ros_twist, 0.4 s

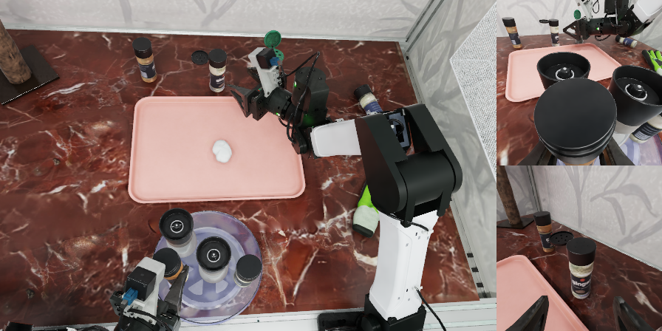R 521 -78 91, 69 70 -20, 71 -70 1, 64. L 112 59 114, 87 -42 -27, -41 -91 9, 38. Camera 7 -1 711, 43 -11 -89, -6 -99 10

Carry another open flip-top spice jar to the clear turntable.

right_twist: {linear: {x: 0.000, y: 0.000, z: -0.001}, angular: {x: 0.00, y: 0.00, z: 0.00}}
right_gripper: {position: 0.063}
left_twist: {linear: {x: 0.000, y: 0.001, z: -0.002}, angular: {x: 0.00, y: -0.01, z: 0.00}}
left_gripper: {position: 0.000}
